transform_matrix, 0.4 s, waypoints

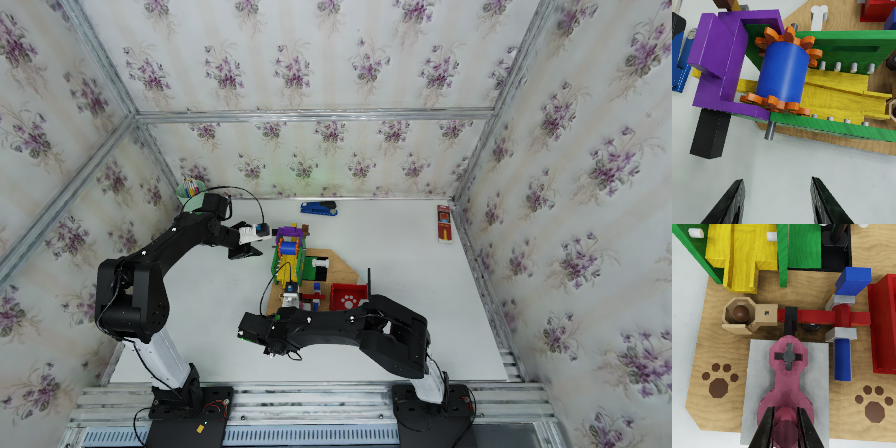R 197 55 78, 60 -2 -80, -2 -100 0, 14. L 405 180 140, 27 -55 -79, -96 -14 -23, 46. Camera -127 -60 887, 64 -1 -77, -1 -100 0
right matrix: 0.803 -0.025 0.595 0.197 -0.018 -1.000 -0.017 0.055 0.596 0.003 -0.803 0.078; gripper: 0.014
left matrix: -0.014 -0.963 0.269 0.405 -0.821 -0.143 -0.553 0.180 0.571 -0.229 -0.789 0.140; gripper: 0.046

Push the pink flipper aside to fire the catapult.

right matrix: 0.798 -0.033 0.602 0.198 -0.025 -0.999 -0.022 0.055 0.602 0.003 -0.798 0.077; gripper: 0.000
left matrix: 0.535 -0.795 0.287 0.344 -0.612 -0.598 -0.517 0.241 0.583 0.101 -0.806 0.184; gripper: 0.060
